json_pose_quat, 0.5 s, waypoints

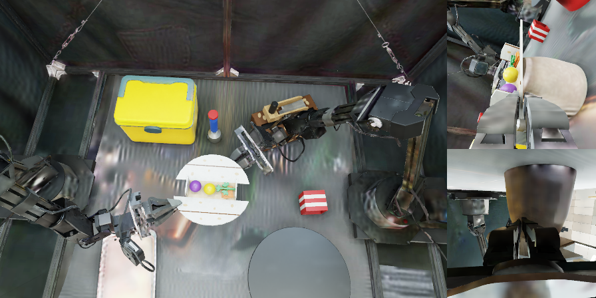R 67 -16 83, -58 78 -21, -80 -60 0, 0. L -41 100 122, 35 -92 -16, -40 0 -92, 3. Camera -189 -24 871, 37 2 -93, 6 -100 0
{"right": {"position": [0.067, -0.016, 0.083], "rotation": [0.284, -0.695, 0.347, 0.562], "gripper": 0.000}, "left": {"position": [-0.041, 0.100, 0.122], "rotation": [0.006, 0.276, -0.708, 0.650], "gripper": 0.003}}

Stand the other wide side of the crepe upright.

{"right": {"position": [0.066, -0.017, 0.119], "rotation": [0.282, -0.695, 0.347, 0.563]}, "left": {"position": [-0.036, 0.102, 0.129], "rotation": [0.144, 0.397, -0.697, 0.579], "gripper": 0.000}}
